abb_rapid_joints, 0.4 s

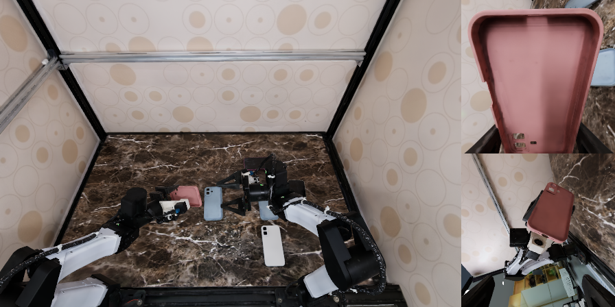R joints 20 86 41 24 -68 86, 270 -40 211, 0 99 -14, -28 -13 -95, 94. L joints -23 72 23 23 16 62, 308 119 136, 68 -60 -41, -63 -21 -75, 74. Camera -130 -54 900, 64 -2 -77, -1 -100 1
T_ROB_R: MoveAbsJ [19.8,86.5,41.0,23.6,-68.4,85.7], vmax, fine, tool0;
T_ROB_R: g_MoveTo 94.0;
T_ROB_L: MoveAbsJ [-23.1,71.8,23.0,23.4,16.0,62.4], vmax, fine, tool0;
T_ROB_L: g_MoveTo 74.0;

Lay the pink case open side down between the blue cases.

T_ROB_R: MoveAbsJ [20.9,86.4,39.3,30.3,-70.1,89.2], vmax, fine, tool0;
T_ROB_R: g_MoveTo 94.3;
T_ROB_L: MoveAbsJ [-27.8,77.0,20.0,47.7,20.6,68.8], vmax, fine, tool0;
T_ROB_L: g_MoveTo 55.9;
